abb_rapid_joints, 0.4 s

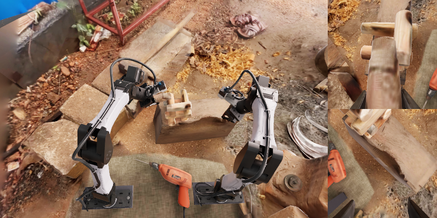R joints -21 94 87 -74 -23 -66, 327 -304 504, 29 33 -90, 74 -68 -1, 66. L joints -18 112 98 -49 31 54, 422 24 487, 22 -60 -77, -97 -22 -11, 42. Camera -87 -8 1310, 48 -1 -88, -4 -100 -1
T_ROB_R: MoveAbsJ [-20.6,93.9,86.7,-73.9,-23.5,-66.0], vmax, fine, tool0;
T_ROB_R: g_MoveTo 66.2;
T_ROB_L: MoveAbsJ [-17.9,111.9,98.2,-49.4,30.6,53.6], vmax, fine, tool0;
T_ROB_L: g_MoveTo 41.5;

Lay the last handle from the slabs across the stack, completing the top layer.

T_ROB_R: MoveAbsJ [-20.6,93.9,86.6,-73.8,-23.4,-65.9], vmax, fine, tool0;
T_ROB_R: g_MoveTo 66.0;
T_ROB_L: MoveAbsJ [-25.8,138.4,143.2,-64.9,30.5,53.0], vmax, fine, tool0;
T_ROB_L: g_MoveTo 0.0;
